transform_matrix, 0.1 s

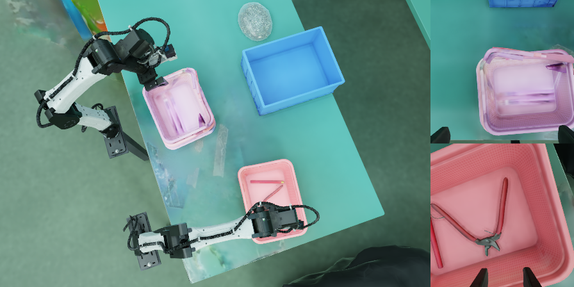R 483 -301 137, 25 -10 -96, -44 -90 -2, 30. L 277 283 320, 50 2 -87, 2 -100 -2, 94. Camera 312 -196 1362, 6 18 -98, 95 -32 0
right matrix: 0.863 -0.440 0.248 0.483 -0.430 -0.898 -0.096 -0.301 0.265 -0.023 -0.964 0.137; gripper: 0.030
left matrix: 0.868 0.019 0.496 0.277 0.007 -1.000 0.024 0.283 0.496 -0.017 -0.868 0.320; gripper: 0.094

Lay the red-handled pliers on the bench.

right matrix: 0.820 -0.540 0.191 0.511 -0.526 -0.842 -0.122 -0.304 0.227 -0.001 -0.974 0.110
